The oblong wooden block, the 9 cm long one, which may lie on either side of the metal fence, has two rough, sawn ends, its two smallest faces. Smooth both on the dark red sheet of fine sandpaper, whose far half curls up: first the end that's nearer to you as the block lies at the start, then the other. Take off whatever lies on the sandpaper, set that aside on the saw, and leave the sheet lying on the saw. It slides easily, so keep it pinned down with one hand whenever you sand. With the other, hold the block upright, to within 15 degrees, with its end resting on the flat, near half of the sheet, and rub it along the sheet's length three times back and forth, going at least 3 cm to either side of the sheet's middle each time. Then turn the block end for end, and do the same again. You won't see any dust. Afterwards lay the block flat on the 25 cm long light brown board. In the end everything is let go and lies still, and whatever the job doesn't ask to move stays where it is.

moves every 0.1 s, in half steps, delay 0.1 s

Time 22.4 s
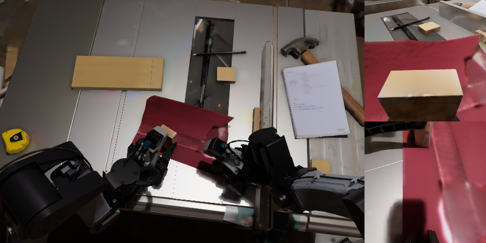C567 R522711310434567533543499590014 L494703325555527579582502443042

R542558462482506480500 L448542510490494511490
R542560462482506480500 L451542509490494511490
R542560462482506480500 L451540509490492511490
R542560462482506480500 L451540509489492509490
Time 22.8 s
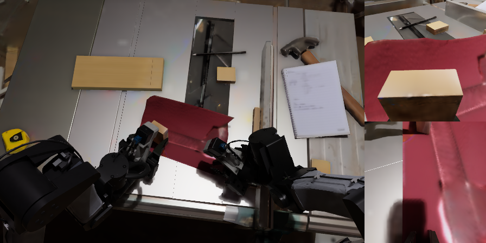C567 R522711310434567533543499590013 L489703327555527579582503443042

R542560462482506480500 L453540508489492509490
R542560462482506480500 L455540507489490509490
R542558462482504480500 L455538507489490509490
R542558462482506480500 L455538507489490509490
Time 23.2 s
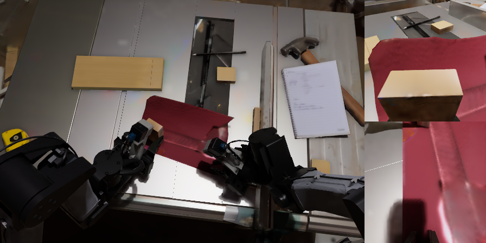C567 R522711310434567533543499590013 L486703328555527579582502443042

R542560462482506480500 L459538505489490509490
R542560462482506480500 L466538502489492509490
R542560462482506480500 L470536500489492509490
R542560462482506480500 L471536500489492509490
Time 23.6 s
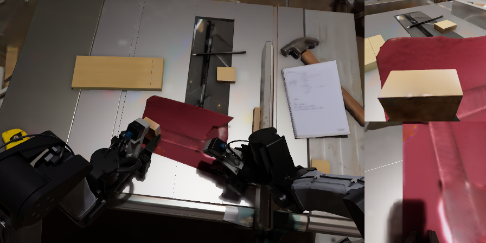C567 R522711310434567533543499590013 L485703329554527580582502443042

R542560462482506480500 L500500500500500500490
R542560462482506480500 L500500500
R542560462482506480500 L499504498
R542558462482506480500 L497504499
R542558462482506480500 L500504500
R542558462482506480500 L497506499
R542560462482506480500 L497504499
R542560462482506480500 L497506499
R542560462482506480500 L500506500
R542560462482506480500 L500506500
R542560462482506480500 L500504500
R542558462482506480500 L500504500
R542558462482506480500 L500504500
R542558462482506480500 L500504500
R542560462482506480500 L500504500
R542560462482506480500 L500504500
R542560462482506480500 L500504500
R542558462482506480500 L500504500
R542558462482506480500 L500504500
R542560462482506480500
R542560462482506480500
R542560462482506480500 L494468507503494497508
R542560462482506480500 L489434516507488492500
R542558462482506480500 L476394520498462490500
